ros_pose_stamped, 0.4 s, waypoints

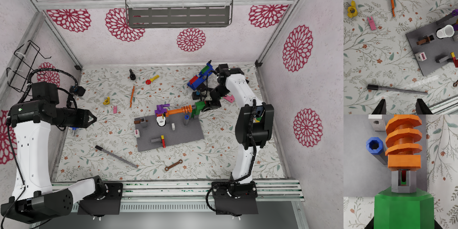R 385 -179 119, -9 51 -85, 98 19 1, 44. L 255 296 267, 35 -29 -89, -23 -95 22, 34. Camera -42 -35 905, 44 1 -90, -1 -100 -2
right_pose: {position: {x: 0.3849, y: -0.1787, z: 0.1185}, orientation: {x: -0.613, y: -0.742, z: -0.176, w: 0.205}}
right_gripper: {position: 0.0440}
left_pose: {position: {x: 0.2546, y: 0.2964, z: 0.2671}, orientation: {x: 0.968, y: -0.090, z: 0.192, w: 0.134}}
left_gripper: {position: 0.0337}

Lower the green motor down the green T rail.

right_pose: {position: {x: 0.3849, y: -0.1787, z: 0.1120}, orientation: {x: -0.613, y: -0.743, z: -0.177, w: 0.202}}
right_gripper: {position: 0.0000}
left_pose: {position: {x: 0.2542, y: 0.2959, z: 0.2672}, orientation: {x: 0.969, y: -0.093, z: 0.189, w: 0.132}}
left_gripper: {position: 0.0340}
